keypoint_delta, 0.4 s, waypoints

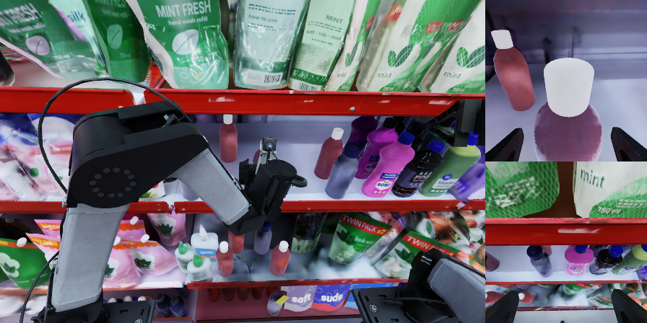R 390 181 329, -2 54 84, 100 -1 3, 92. L 71 385 455, 5 15 99, 100 -1 -5, 86. Camera 831, 2 64 77, 100 -3 0

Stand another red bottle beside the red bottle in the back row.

R500500500 L497503507487504498519503499
